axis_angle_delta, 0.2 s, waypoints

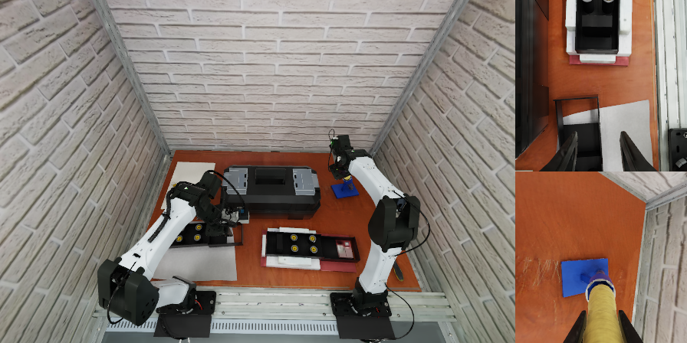R 477 -319 173, 45 -40 -80, 15 -85 51, 27. L 200 155 185, -1 -46 -89, -100 0 1, 39. Camera -118 60 895, 63 0 -78, 1 -100 1

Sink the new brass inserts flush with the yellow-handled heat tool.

right position: 0.2 -0.4 -1.6; rotation: -0.29 0.80 0.52 1.9; gripper: 0.0
left position: 0.0 0.0 0.0; gripper: 3.9
